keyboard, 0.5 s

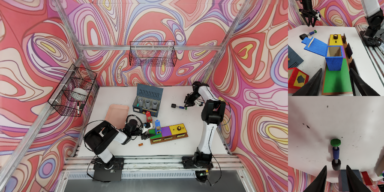R 373 811 570, -29 96 6, -23 -1 -97, 41. L 63 805 319, 94 31 16, 17 0 -99, 57. Camera 886, 0 77 64, 100 0 0

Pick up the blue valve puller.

R> a6 f26 w9 i1
